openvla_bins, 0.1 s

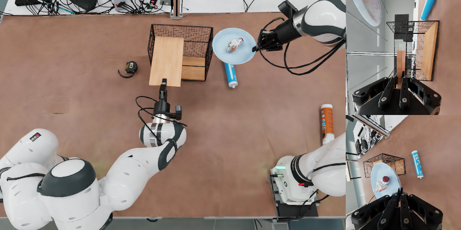R 344 -274 859, -52 20 83, 84 32 44, 4. L -40 -160 995, 7 -95 30, 2 30 95, 13. Camera 1038, -1 -35 -94

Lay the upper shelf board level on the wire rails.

128 128 128 128 128 128 0 128 128 130 128 128 128 1
